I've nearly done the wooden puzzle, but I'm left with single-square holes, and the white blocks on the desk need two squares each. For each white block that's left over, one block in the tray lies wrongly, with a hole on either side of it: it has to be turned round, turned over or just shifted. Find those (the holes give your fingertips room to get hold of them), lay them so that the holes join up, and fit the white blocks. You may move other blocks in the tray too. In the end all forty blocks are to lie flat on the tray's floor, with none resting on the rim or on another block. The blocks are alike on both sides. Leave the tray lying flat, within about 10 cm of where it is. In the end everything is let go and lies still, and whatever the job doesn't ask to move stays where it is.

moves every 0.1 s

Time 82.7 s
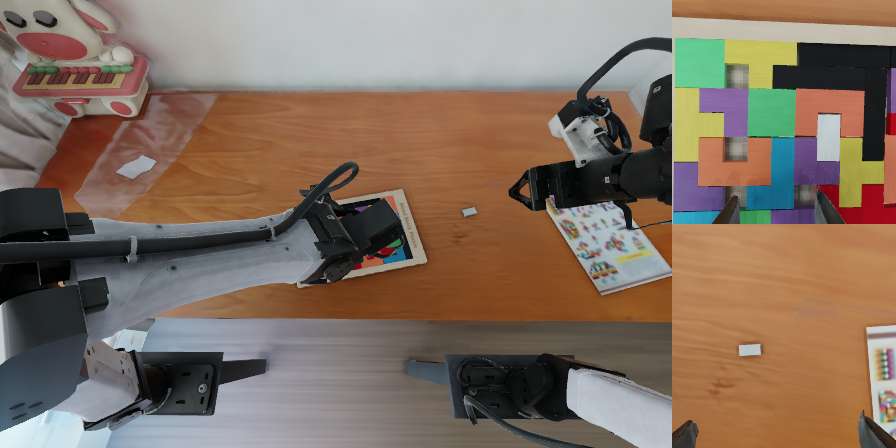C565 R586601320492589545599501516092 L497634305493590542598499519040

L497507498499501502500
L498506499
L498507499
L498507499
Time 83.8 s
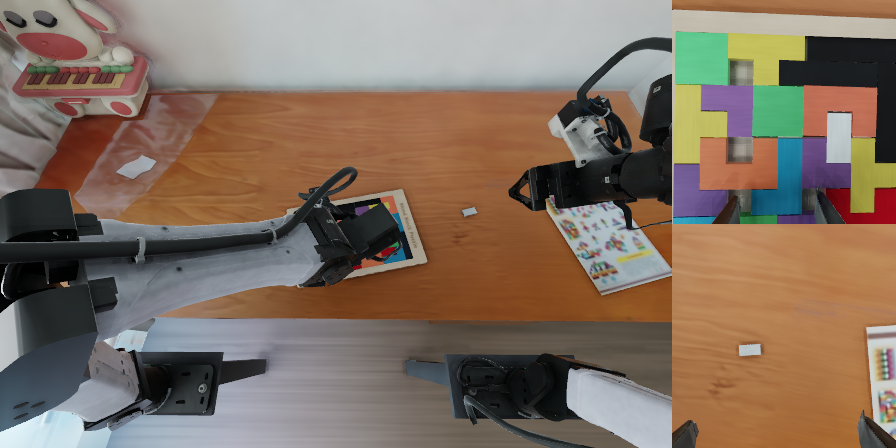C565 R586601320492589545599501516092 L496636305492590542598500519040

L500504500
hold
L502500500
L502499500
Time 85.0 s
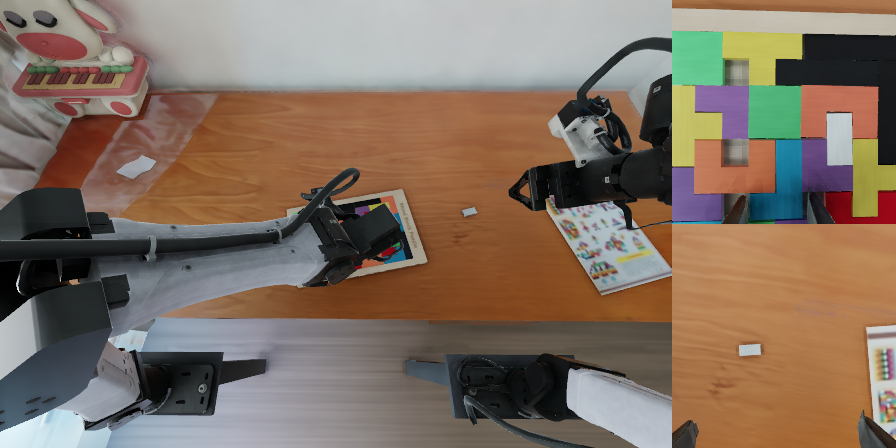C565 R586601320492589545599501516092 L496637305492590542598501518030

L500500500499500500491
L499500499499500500494
L500500500500500499495
L499500500500500499495
L498500500500500500504
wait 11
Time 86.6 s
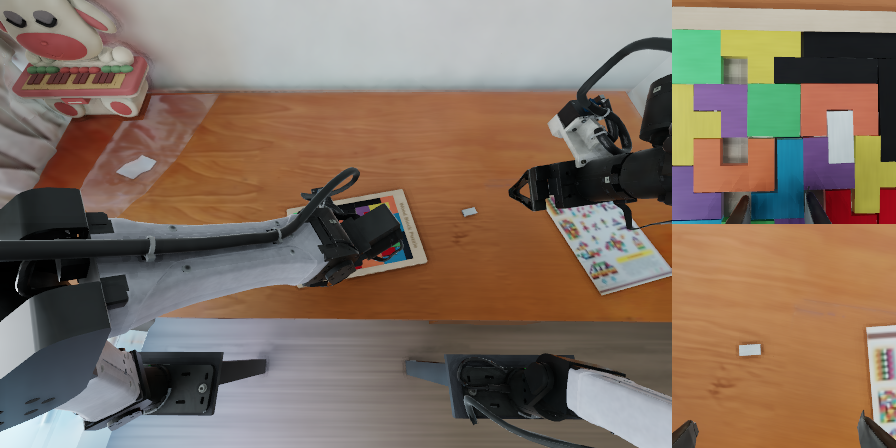C565 R586601320492589545599501516092 L497637305492590542598501518029

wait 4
L500498500
L500495500500500499500
L501492500501500498500
L502489501502500497500
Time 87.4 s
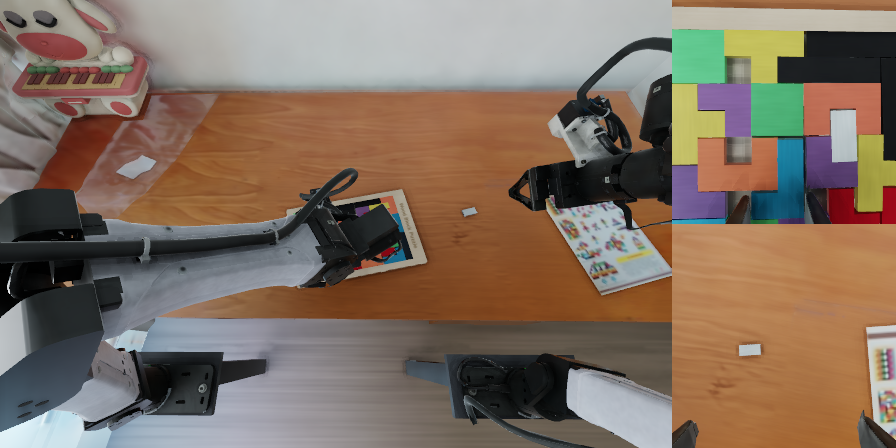C565 R586601320492589545599501516092 L496636305492591542598500518029

L503486501502500496500
L503484503503499496500
L504483503503499496500
L504484503503499496500
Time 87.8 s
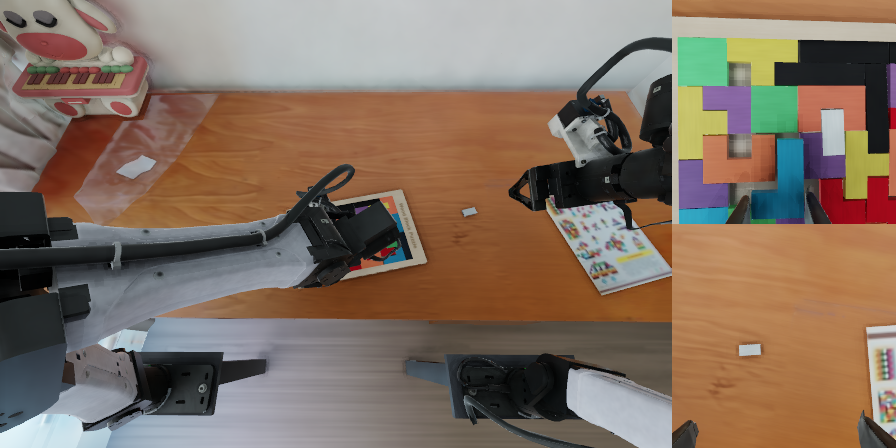C565 R586601320492589545599501516092 L496633305495590543598497517029

L503480503499498490500
L503476503495496484500
R493496497508498501466 L504471503492495479500
R485492495515496502466 L506469504491495476500
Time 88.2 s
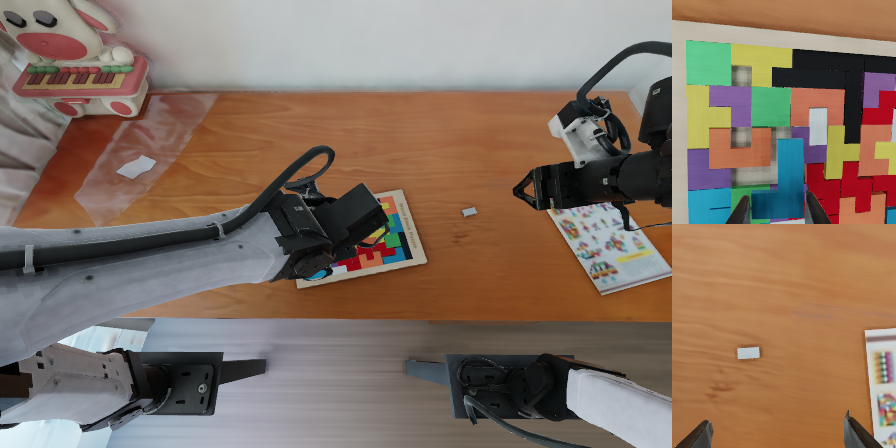C565 R586602320492587549599500516066 L496626305507592538597484521029

R474485489520494504484 L507470501490496475500
R466480487523492507500 L509470499489497475500
R459479485522491510500 L509469498489498475500
R457480483520491512500 L510468498489498474500
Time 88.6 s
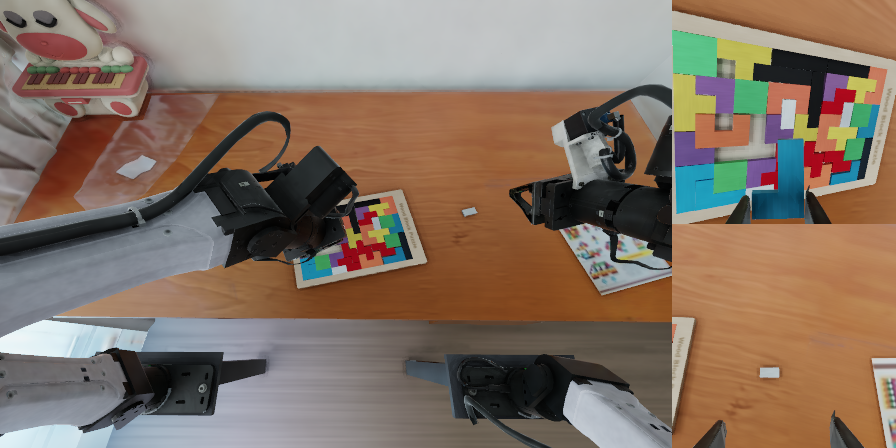C565 R577595316486571569597498522058 L497617305529591530589463527029

R467486488513493511500 L509476498492499481500
R467486488511494511500 L509475497492500482500
R464485487512493512500 L509474498492500481500
R468486487510493511500 L507475500494500482500
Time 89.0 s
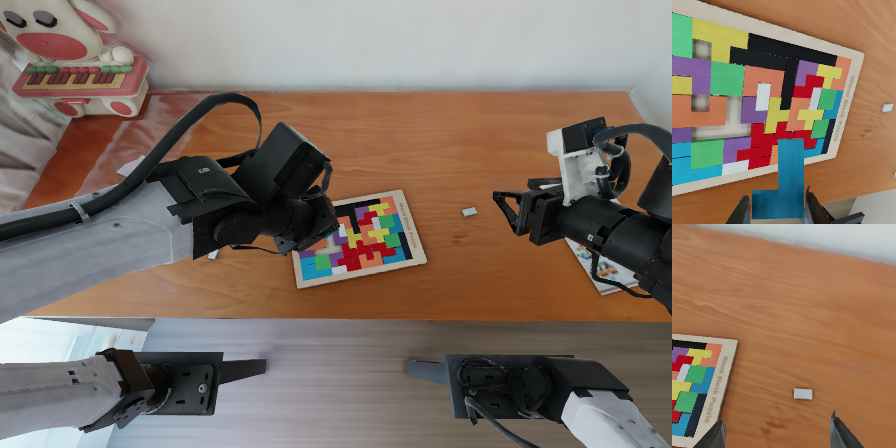C565 R567590313475557578596502529058 L498610305544586524581450530029

R467485487510493512500 L508472499494501481500
R463484487511492513500 L508471498493502480500
R467489487509493512500 L507473499494501482500
R469487488508494513500 L507470498494502481500
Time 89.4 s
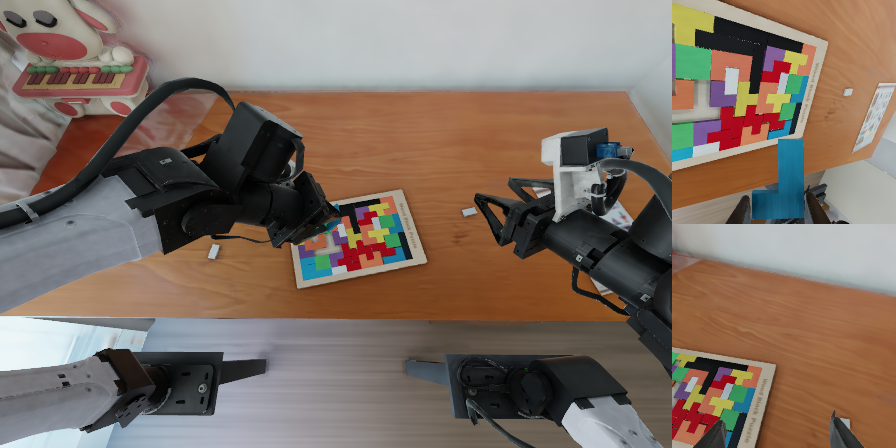C565 R556584309461541582592508539058 L500603305559578520571438532029

R467484488509494514500 L508469497494503480500
R472489490507495512500 L507472498494503482500
R472489490507495513500 L507470497494505481500
R470488492507495514500 L507468497494506480500
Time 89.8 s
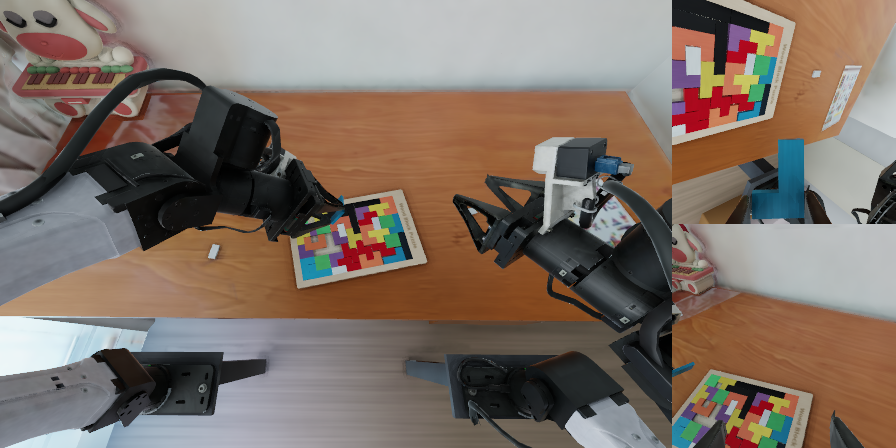C565 R544578305448525582585514550058 L501595305573567515560427533029

R475491492505496512500 L506471497495505482500
R475492494505496512500 L507469496496507481500
R471489495507494514500 L507467495496508480500
R477493496504495511500 L505473496496507484500
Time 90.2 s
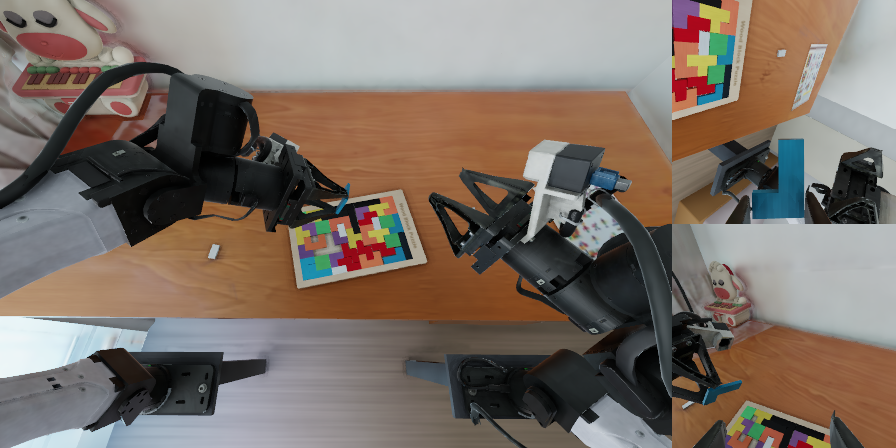C565 R533572303438507578577520560058 L503587306585552510547418532029

R475500498501494511500 L504471494496509482500
R471497499503493513500 L505469495496510481500
R477501499501494509500 L503475495496509485500
R479507501499494508500 L503477494496510486500
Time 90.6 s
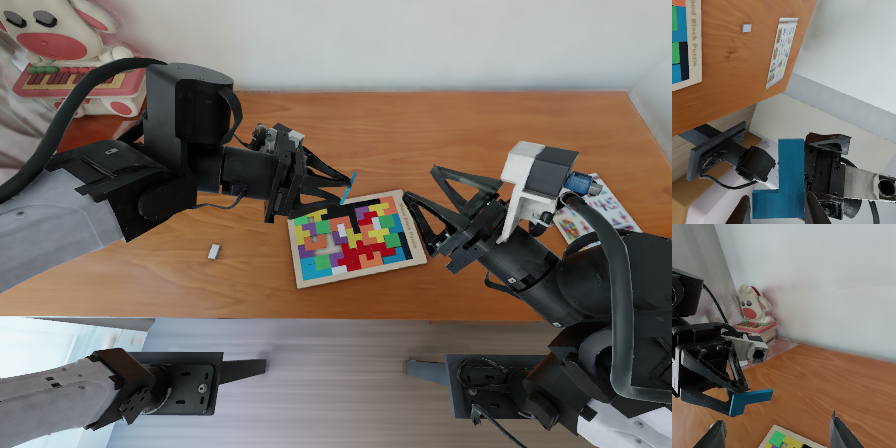C565 R525569302431493572569525568058 L504579305593537503535411529029

R480501501502494510500 L503480495497511486500
R478501501501492509500 L502482497497510487500
R484508500498494505500 L501490497496509491500
R486506499499494505500 L501496498495508493500
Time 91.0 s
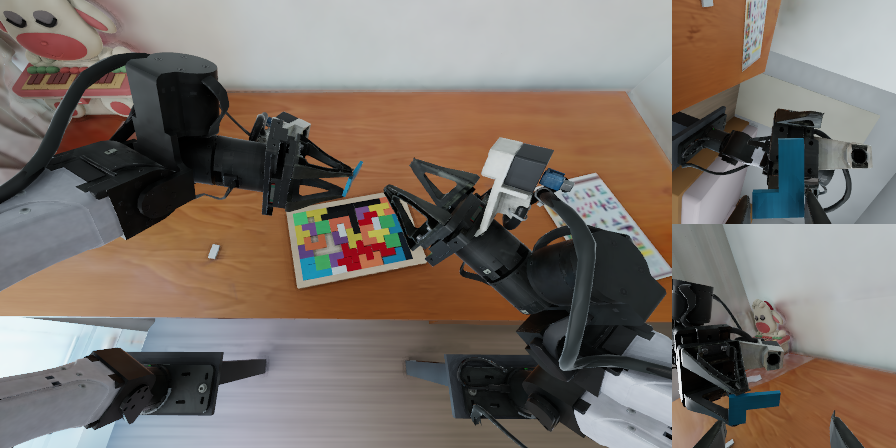C565 R519568304429484569563529572058 L505572304597525496525406524029

R487503498500493505500 L502497499496507494500
R486503499500493504500 L502498500496507495500
R487504498499493504500 L501498501496506496500
R488503497500493504500 L501498502497506496500
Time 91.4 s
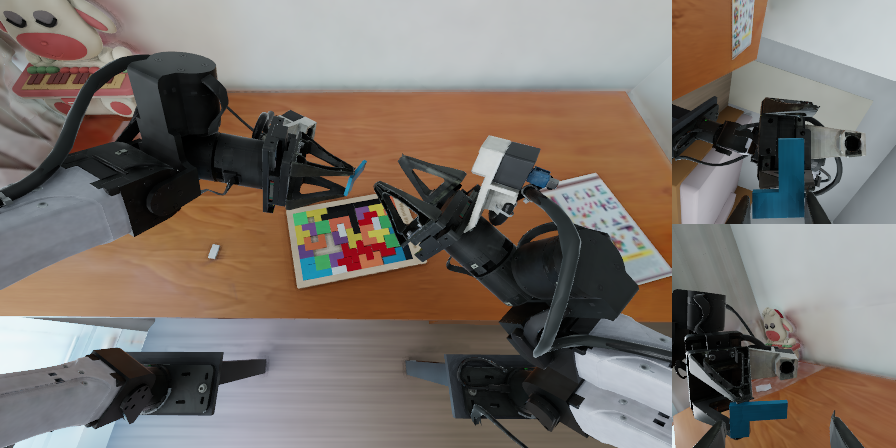C565 R516568305427478565558531575058 L505571303598519490521405523029

R488502497500493504500 L501497502498506495500
R487503497500493503500 L501498502498506495500
R490503497499494502500 L500501502496504497500
R493502496499496501500 L500503502495503499500
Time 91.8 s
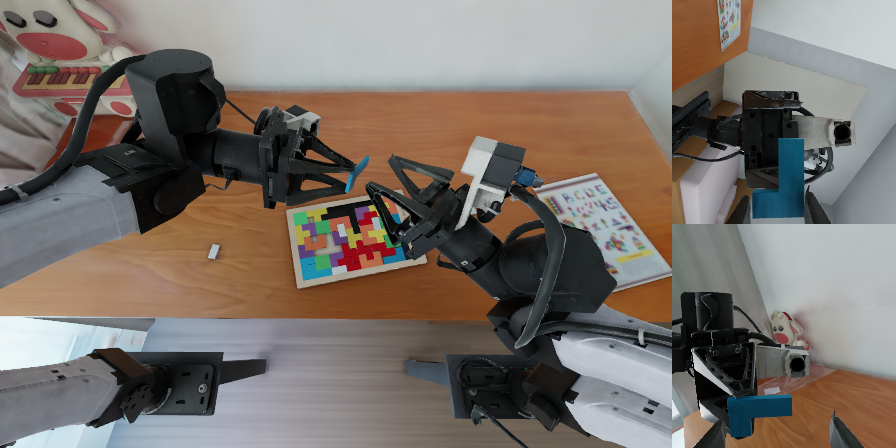C565 R513569306426476562554533577058 L505569303598514486517404521029

R495499496500497501500 L500504503496502500500
R496498496501497501500 L500503504497501501500
R497499497 L500503505
R497499497 L500501504
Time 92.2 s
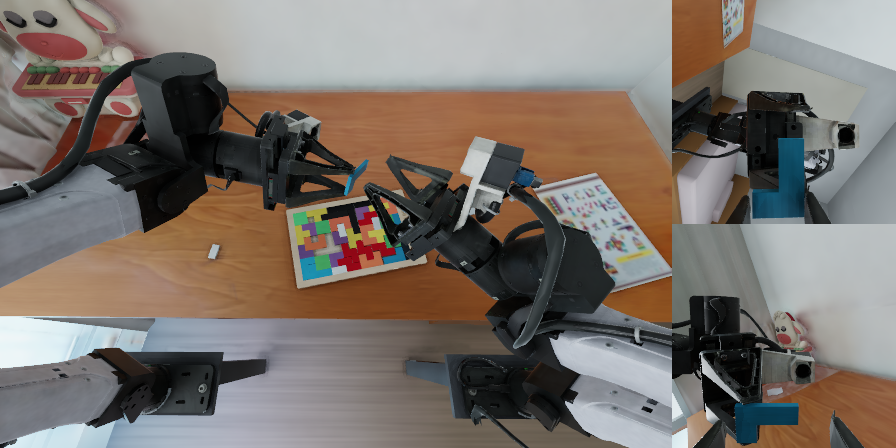C565 R513569305425475561553533578058 L505571303598514485518405524029

R497499497 L501498503
R498499498 L501496502
L501495502
L501494502
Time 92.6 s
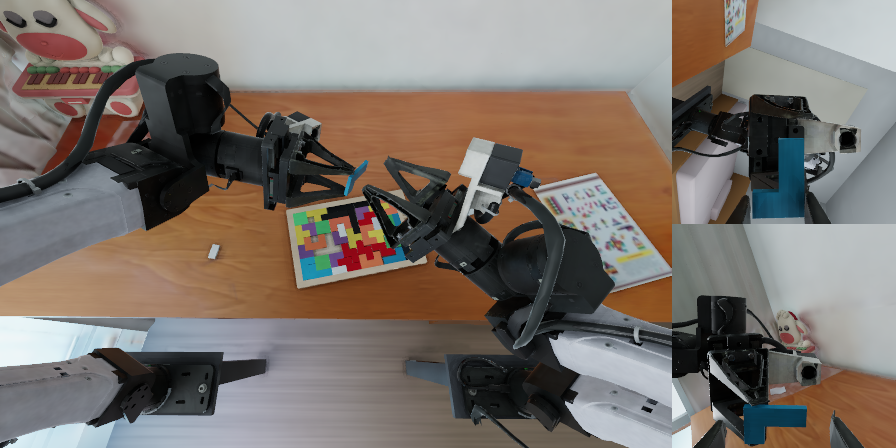C565 R512569305424475560552533579058 L505571304598514484518405525029

L501495502
L500497501
hold
hold
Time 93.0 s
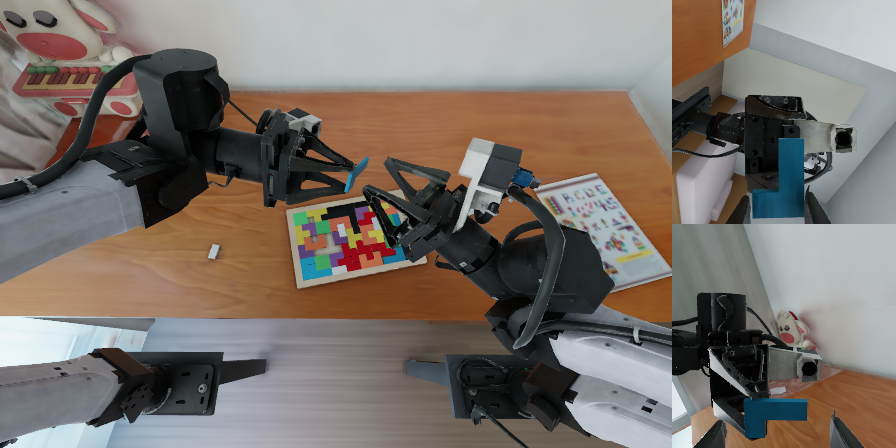C565 R512569305424475560551533579058 L505570304598514484518405524029

hold
R496499502499500500500
R493499503
R492498504499500501500
R493495506
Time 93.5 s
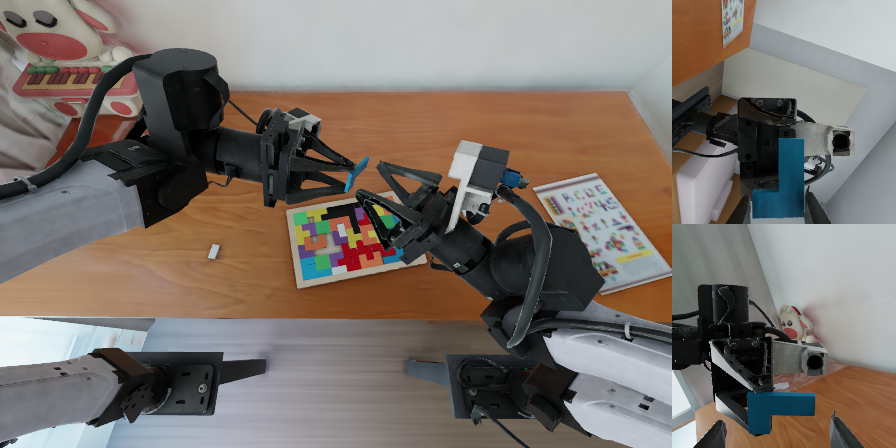C565 R510570304422477559550534580058 L505570304598514484518405524029

R494493507
R496492507501502502500
R497492507501503502500
R497492508500503502500
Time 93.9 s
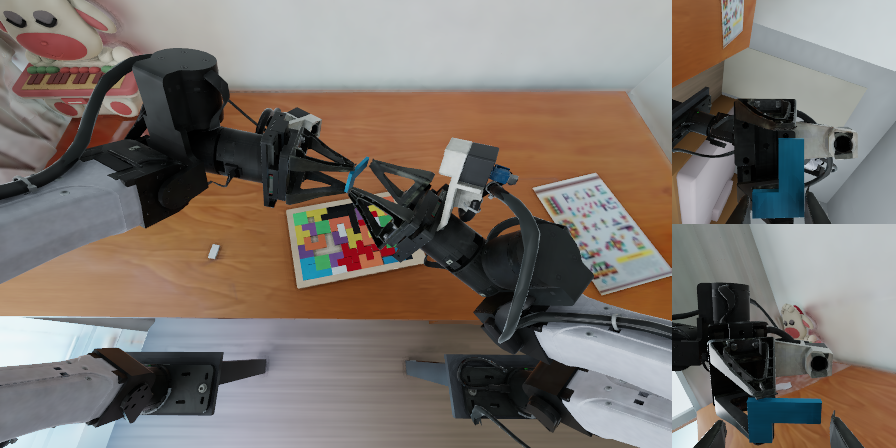C565 R508570305422477558549534580058 L505570304598514484518405524029

R498492507501503502500
R500493506501503502500
R501494505501503502500
R502494505501503501500
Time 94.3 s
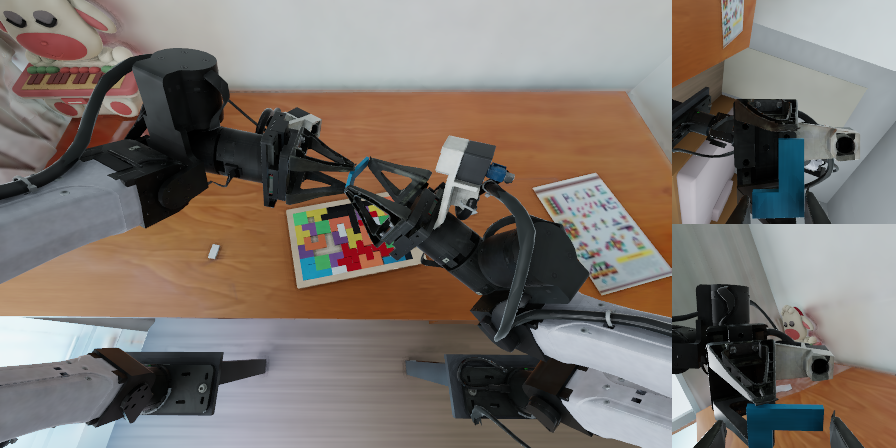C565 R507570305422476558549534580058 L505570304598514484518405524029

R502494505
R502494505
R502495504
R501497503
